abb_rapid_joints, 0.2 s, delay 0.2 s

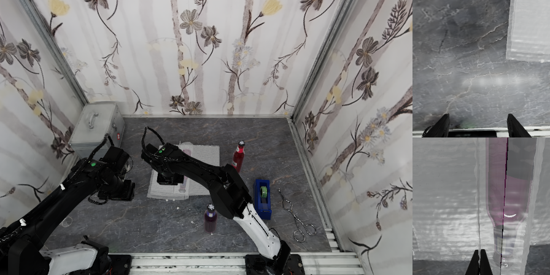R joints 54 135 122 -72 10 56, 301 70 67, 17 -4 -98, -4 -100 3, 3. L joints -17 71 56 -68 -1 -15, 211 248 125, 13 0 -99, -4 -100 0, 66. Camera -125 -56 883, 63 -1 -77, 0 -100 1
T_ROB_R: MoveAbsJ [53.7,135.2,121.9,-71.8,9.7,56.1], vmax, fine, tool0;
T_ROB_R: g_MoveTo 2.5;
T_ROB_L: MoveAbsJ [-16.5,71.0,56.5,-68.1,-0.7,-15.2], vmax, fine, tool0;
T_ROB_L: g_MoveTo 65.6;

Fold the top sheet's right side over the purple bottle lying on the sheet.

T_ROB_R: MoveAbsJ [53.7,135.4,122.1,-71.1,10.3,56.6], vmax, fine, tool0;
T_ROB_R: g_MoveTo 0.0;
T_ROB_L: g_MoveTo 66.1;
